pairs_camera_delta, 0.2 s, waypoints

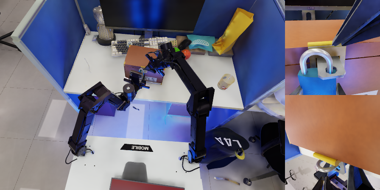R 20 -158 922, -69 10 72, 61 61 51, 0. L -9 -131 980, 37 -80 48, 93 32 -18, 37. Camera 908, 2 -48 -88

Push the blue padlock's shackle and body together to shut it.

R: position x=-6 y=-10 z=-17 rotation rx=+2.8 ry=-3.4 rz=+0.3 | L: position x=+0 y=+6 z=+7 rotation rx=-1.3 ry=-1.0 rz=+0.8 grip=-11
